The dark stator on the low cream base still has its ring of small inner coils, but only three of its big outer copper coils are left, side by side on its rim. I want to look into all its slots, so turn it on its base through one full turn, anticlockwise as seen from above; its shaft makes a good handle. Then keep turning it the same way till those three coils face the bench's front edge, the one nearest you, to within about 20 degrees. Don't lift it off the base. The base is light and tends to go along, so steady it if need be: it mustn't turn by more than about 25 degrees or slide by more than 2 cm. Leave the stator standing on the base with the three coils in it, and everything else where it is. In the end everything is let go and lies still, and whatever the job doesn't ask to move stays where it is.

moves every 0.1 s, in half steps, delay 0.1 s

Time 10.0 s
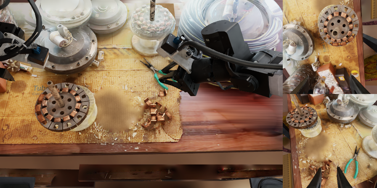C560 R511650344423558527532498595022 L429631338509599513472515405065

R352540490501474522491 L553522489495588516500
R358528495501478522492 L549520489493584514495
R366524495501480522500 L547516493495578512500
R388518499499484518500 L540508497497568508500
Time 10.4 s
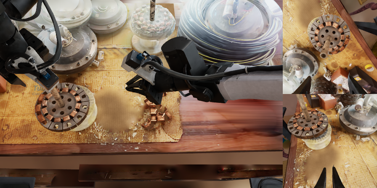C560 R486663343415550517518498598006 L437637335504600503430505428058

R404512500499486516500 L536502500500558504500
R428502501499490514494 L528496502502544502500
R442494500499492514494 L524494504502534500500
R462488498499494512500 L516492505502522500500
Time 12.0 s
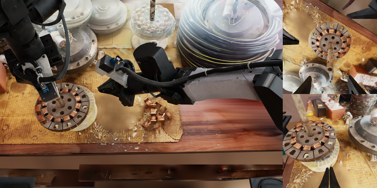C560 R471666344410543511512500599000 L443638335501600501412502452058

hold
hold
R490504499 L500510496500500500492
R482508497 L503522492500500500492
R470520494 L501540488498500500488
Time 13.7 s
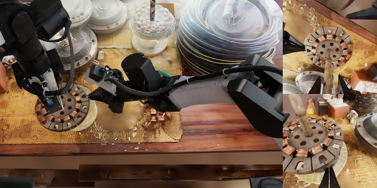C560 R463674342409541509510499599000 L443647333501600501411502454020

R510522503500504496500 L496502498498498500487
R510522503500504496500 L496502498498498502486
R510522503500504496500 L498502498500500502486
R510522503500504496500 L500500500500484500490
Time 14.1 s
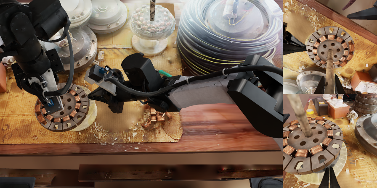C560 R463673342409540510510499599000 L443647333502600501411503454015

R510522501498504496500 L498498500498466500490
R510522499498504494500 L498498500498444500490
R508520499498502494500 L500498500498430498490
R508520501498502494500 L502498500498420498490
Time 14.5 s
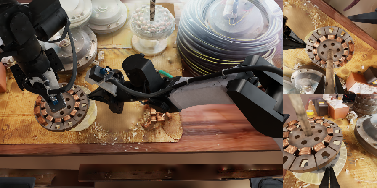C560 R463674342409540510510498599000 L442647333501600502421502439015

R508520499498502494500 L504498500496416496490
R508518501498502494500 L506498498496414494490
R508518501498502494500 L508498499496412494490
R508516501 L510498499496412494490
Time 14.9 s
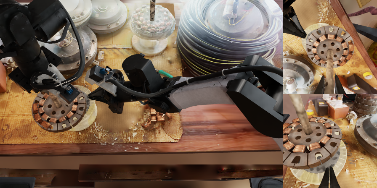C560 R463674342409540510510498599000 L442647332500600502446501416015

R506516500 L510498499496410494490
R506514500 L512498501497410492490
R506514500 L512498501497412492490
R506514500 L514498501497412492490
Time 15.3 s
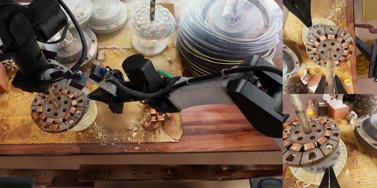C560 R463674342409540510510498599000 L441647332499600501488501401015

R506514500 L514498503497412492490
R506514500 L516498503499410492490
R506514500 L516496505499410492490
R506514500 L518496507499410492490
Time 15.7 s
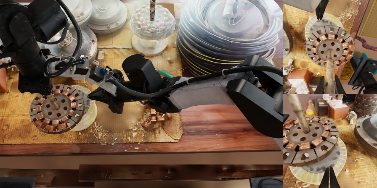C560 R463674342409540510510498599000 L441647331499600501524501403014

R506514500 L518498507499412492490
R506514500 L517496509501412492490
R506514500 L517496509501412492490
R506514500 L517496511501412492490
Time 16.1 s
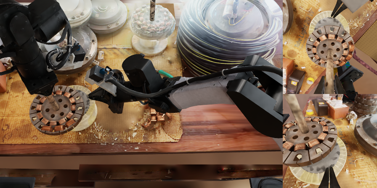C560 R463674342409540510510498599000 L441647331499600500560501420014

R506514500 L517496511501412492490
R506514500 L517496513501412492490
R506514500 L515496513502410494490
R506514500 L515496513502410494490
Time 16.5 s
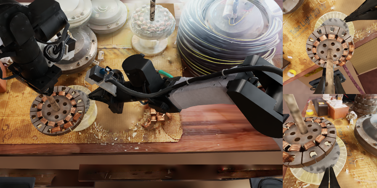C560 R463674342409540510511498599000 L442647331500600500587500450015

R506514500 L515496513502410494490
R506514500 L513496515502410494490
R506514500 L513496515502412496490
R506514500 L511496515502412496490
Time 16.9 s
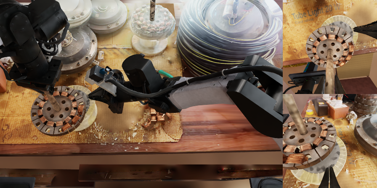C560 R463674342409540510511498599000 L443647331501600500600499493014

R506514500 L511496515502410496490
R506514500 L509496513502410496490
R506514500 L509496513500410496490
R506514500 L509496513500412496490
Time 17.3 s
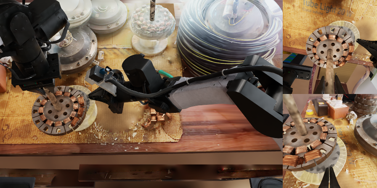C560 R463674342409540510511498599000 L443647331501600501596499529014

R506514500 L509496511500412496490
R506514500 L509496511500412498490
R506514500 L507496509500410498490
R506514500 L507496509500410498490
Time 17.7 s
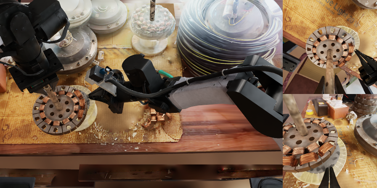C560 R463674342409540510511498599000 L443647332501600501577498564014

R506514500 L507496509500410496490
R506514500 L507496509498412496490
R506514500 L506496506498412496490
R506514500 L508500507498424496490
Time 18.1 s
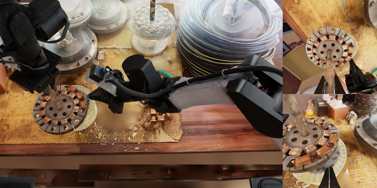C560 R463674342409540511511498599000 L443647332500600502541498591014

R506514500 L508502505498438496490
R506514500 L508502505498458498528
R506514500 L508502505498474498528
R506514500 L508502505500484498520
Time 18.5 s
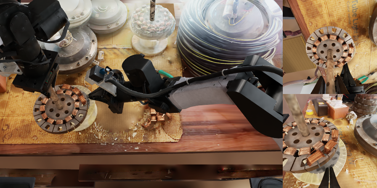C560 R463674342409540511511498599000 L443647332501600501520498598031

R506514500 L506502504500492500500
R506514500 L504502506
R506514500 L502502506
R506514500 L502502504500512500500
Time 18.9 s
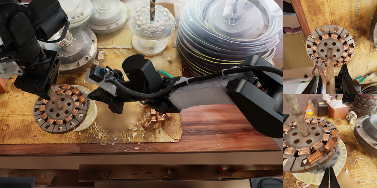C560 R463674342409540511511498599000 L444647332502600501516498599041

R506514500 L504502504502528500500
R506514500 L504502504502572502500
R506514500 L502502504502608502500
R506514500 L502502504504634504500
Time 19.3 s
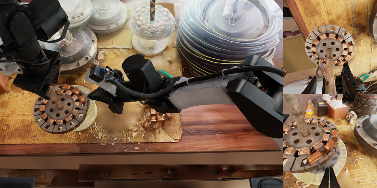C560 R463674342409540511511498599000 L444647333502600502537498593041

R506514500 L502502504504648504500
R506512500 L502502504504654504500
R506514500 L502502504504658504500
R506514500 L502502504504660504500
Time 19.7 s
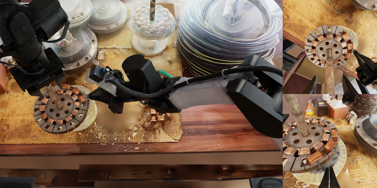C560 R463674342409540511511498599000 L444647332503600502588497547041

R506514500 L502502504504660504500
R506514500 L502500504504660504500
R506514500 L502502504504662504500
R506514500 L504502504504662504500
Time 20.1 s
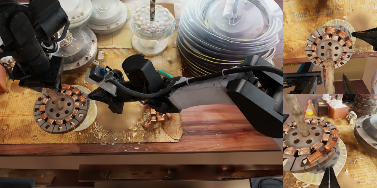C560 R463674342409540511511498599000 L444647332503600501597497475041

R506514500 L504500502504662504500
R506514500 L504500502504662504500
R506514500 L504500502504662504500
R506514500 L502502502504662504500
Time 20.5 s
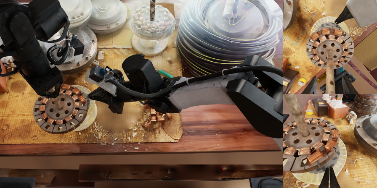C560 R463674342409540511511498599000 L443647332503600501553499415041

R506514500 L502502502506662504500
R506514500 L502502502506662504500
R506514500 L500502502506662504500
R506514500 L500502500506662504500
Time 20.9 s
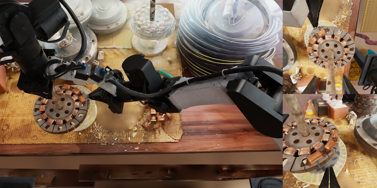C560 R463674342409540511511498599000 L443647332503600501490501400041

R506514500 L500502500506662504500
R506512500 L500502500504638504500
R506514500 L500502500504616504500
R506512500 L500502500502578502500
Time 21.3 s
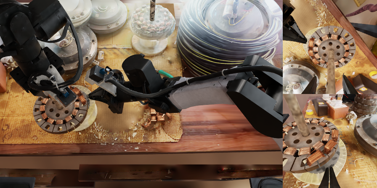C560 R463674342409540511511498599000 L443647332502600500428502431041

R506514500 L498502500502548502500
R506514500 L498502500502528502500
R506512500 L498502500500516502500
R506514500 L498502500500512502500
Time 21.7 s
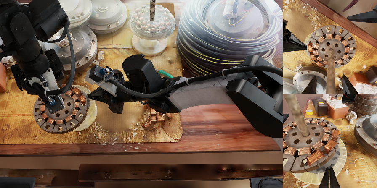C560 R463674342409540511511498599000 L443647332502600500413502450041

R506514500 L498500500500508502500
R506512500 L498502500
R506514500
R506514500
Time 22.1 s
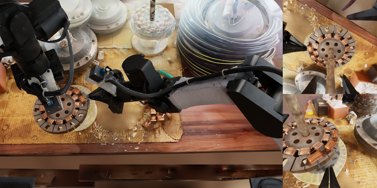C560 R463674342409540511511498599000 L443647333502600501412502453041

R506514500
R506514500
R506512500
R506514500
R506514500 L500500496500500500485
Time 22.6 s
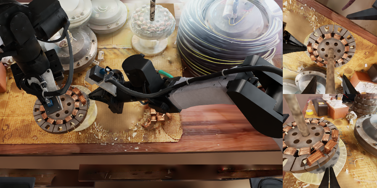C560 R463674342409540511511498599000 L443647333502600501412502453041

R506514500 L498500494500500500485
R506514500 L498500494500500500467
R506514500 L500498496500500500474
R506514500 L500496496500500500487
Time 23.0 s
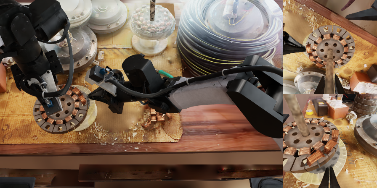C560 R463674342409540511511498599000 L442648332501600500412501453014

R506514500 L502496498502500498486
R506514500 L502496500502500498486
R506514500 L502494500500484500490
R506514500 L502492500500468500490
R506514500 L504492504500436498490
R506514500 L506492504500410496490
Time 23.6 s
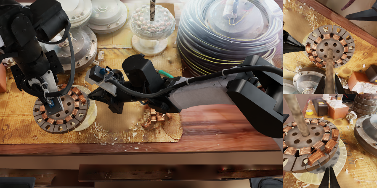C560 R463674342409540511511498599000 L442648332500600501414500448014

R506514500 L506492504498394494490
R506514500 L506492506498386494490
R506514500 L508492505498382494490
R506514500 L508492505499380492490
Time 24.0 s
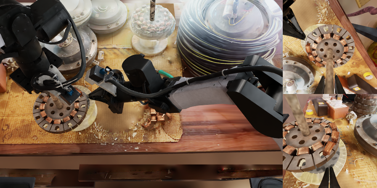C560 R463674342409540511511498599000 L442648332499600501452501412014

R506514500 L510492505499378492490
R506514500 L510492503499378492490
R506514500 L510492503499378492490
R506514500 L510492503499378492490
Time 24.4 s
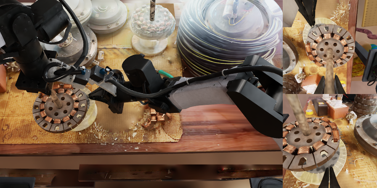C560 R463674342409540511511498599000 L442648332499600501505501400014

R506514500 L510492503499378492490
R506514500 L512492505499378492490
R506512498 L512492505501378492490
R506514498 L512492507501378492490
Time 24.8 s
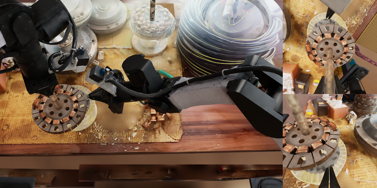C560 R463674342409540511511498599000 L442648331499600500551500414014

R506514500 L511492509501378492490
R506514500 L509492511503378492490
R506514500 L509492511503378492490
R506514498 L509492513502378494490
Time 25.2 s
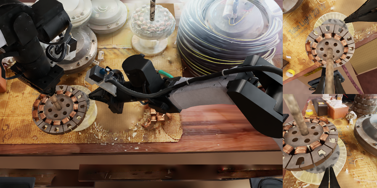C560 R463674342409540511511498599000 L443648331500600499591500459014

R506514498 L507492512502376494490
R506514500 L507492514502376494490
R506514500 L505492512502376496490
R506514498 L505492512502378496490
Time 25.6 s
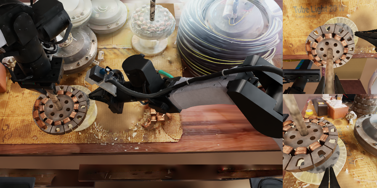C560 R463674342409540511511498599000 L444648331501600499600499506014

R506514498 L505492512502378496490
R504514498 L503492510502376496490
R506514500 L501492510502376496490
R506514500 L501492510502376496490
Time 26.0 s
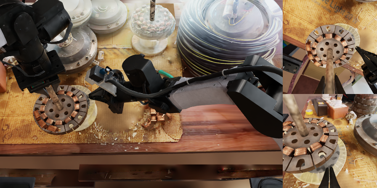C560 R463674342409540511511498599000 L444648332501600500582499558014

R504514498 L499492510502380496490
R504514498 L499492510500382498490
R506514498 L497494508502402498490
R506514500 L497496510502422498490
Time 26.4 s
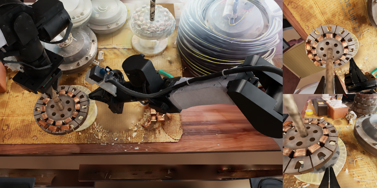C560 R463674342409540511511498599000 L445648332502600500542499591014

R506514500 L497496510502448500528
R504514498 L495496508502468500528
R504514498 L495496508502480500520
R504514498 L495496508502488500500
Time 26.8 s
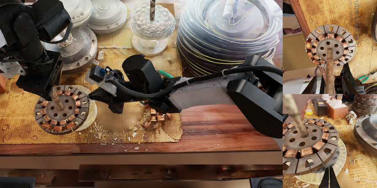C560 R463674342409540511511498599000 L445648332502600500520500598040

R504512498 L497496508504492500500
R506514500 L497496508504492500500
R520498497498500498514 L496478506508494497515
R534482496498500498513 L496460506512496493515
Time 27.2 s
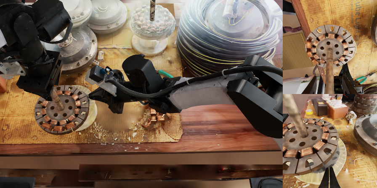C560 R464674342409540512512498599004 L445648332501600500516499599048

R557466490498498498530 L492430499521498485530
R573448489498496500521 L490406497529498480524
R550416501505496512522 L490416493525500484524
R511364515514494527512 L492442495519500489514
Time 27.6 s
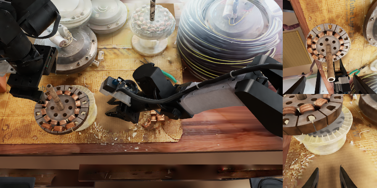C560 R479684338417555511515504599040 L443637331510599512514487598085

R489358513516492531506 L494470498510500495507
R489378507514490529500 L494478498506500496500
R494394506510490525500 L494476496508500495500
R493394508510490525500 L492474495508500495500
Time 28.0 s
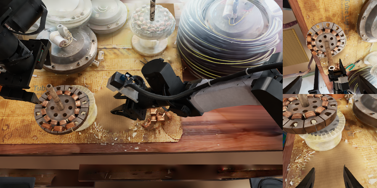C560 R481679339416553512515503599046 L443634330512598515514484598091

R487388509512490527500 L492480495506500496500
R484390507512490527500 L496486498
R480394507512490525500 L496490500
R478398507512492525500 L498490502
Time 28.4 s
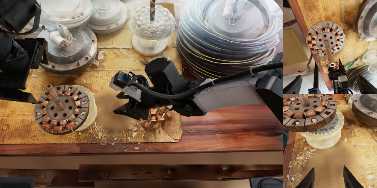C560 R482678339416553511515503599046 L442633330513598517514482597091

R477396509512492525500 L498490502
R477396509512492527500 L498490502
R479406509512492525500 L498490502
R484434507509494517500 L500490504
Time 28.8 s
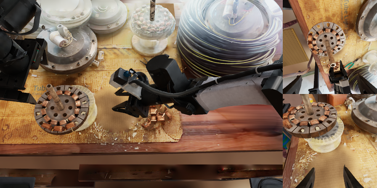C560 R481672339413548511513501599046 L442633329513598516514482597091

R488464505503496508500 L500492502
R492482505 L500496502
R496490504
R498498504
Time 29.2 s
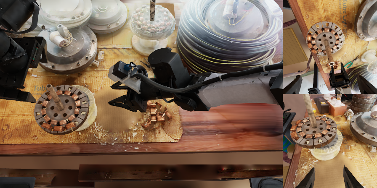C560 R480666339410543510511500599046 L442632330513598517513481597091

hold
hold
hold
hold
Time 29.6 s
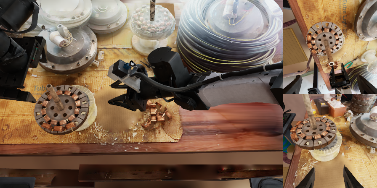C560 R479665340410542510511499599046 L442632330513598517513481597091

hold
hold
hold
hold
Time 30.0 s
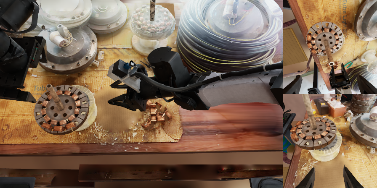C560 R479665340410542510511499599046 L442632330513598518513481597091

hold
hold
hold
hold
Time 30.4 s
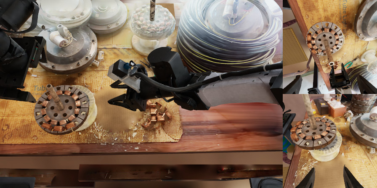C560 R479665340410542510511499599046 L442632330513598518513481597091

hold
hold
hold
